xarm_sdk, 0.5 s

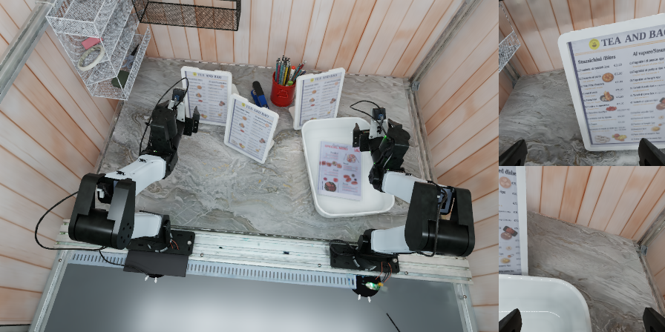R 396 -324 143, 95 -3 -30, 5 -96 27, 94. L 384 285 172, 96 2 -27, -4 -98 -21, 85. Camera -188 38 921, 46 2 -89, 8 -100 2
right.set_servo_cartesian([395.6, -324.1, 142.5, 138.3, -66.4, 42.2])
right.set_gripper_position(850)
left.set_servo_cartesian([383.5, 284.8, 172.5, -142.2, -69.9, -38.3])
left.set_gripper_position(765)

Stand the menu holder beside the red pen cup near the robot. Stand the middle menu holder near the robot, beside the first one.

right.set_servo_cartesian([421.2, -291.4, 162.8, 134.4, -46.0, 63.8])
left.set_servo_cartesian([376.7, 227.8, 188.9, -142.1, -48.0, -58.3])
left.set_gripper_position(699)
